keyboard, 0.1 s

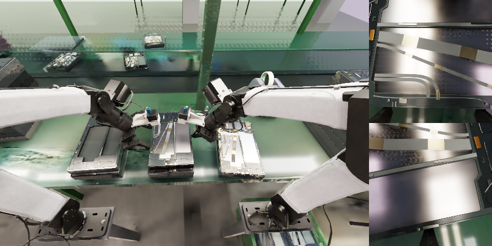R 41 474 335, -53 85 8, 14 -1 99, 0. L -135 473 326, 58 82 3, 5 1 -100, 94. Camera 557, 0 77 64, 100 -1 0

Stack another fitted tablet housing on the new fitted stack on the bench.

R> d7 r3 s1 e1 l2 L> a2 r6 w1 i1 j1
